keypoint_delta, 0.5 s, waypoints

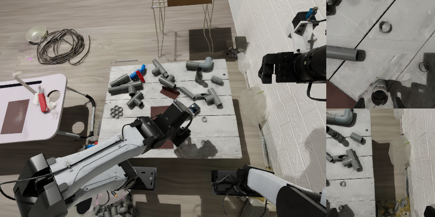R 267 395 260, 1 89 45, 100 1 -5, 95. L 8 623 184, 38 88 29, 62 0 -79, 34. Camera 700, -10 91 40, 99 11 0

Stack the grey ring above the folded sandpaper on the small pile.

R500500500 L501492500502500498497500505
